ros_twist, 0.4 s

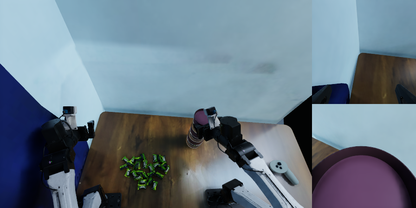R 292 -196 243, 79 32 -52, 38 -93 0, 87. L 273 353 307, 85 0 -53, 1 -100 0, 93. Camera -92 46 959, 57 -2 -82, -4 -100 0

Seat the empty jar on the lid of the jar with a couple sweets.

right_twist: {linear: {x: -0.005, y: -0.002, z: -0.001}, angular: {x: 0.02, y: -0.04, z: 0.00}}
right_gripper: {position: 0.047}
left_twist: {linear: {x: 0.000, y: 0.000, z: 0.000}, angular: {x: 0.00, y: 0.00, z: 0.00}}
left_gripper: {position: 0.095}
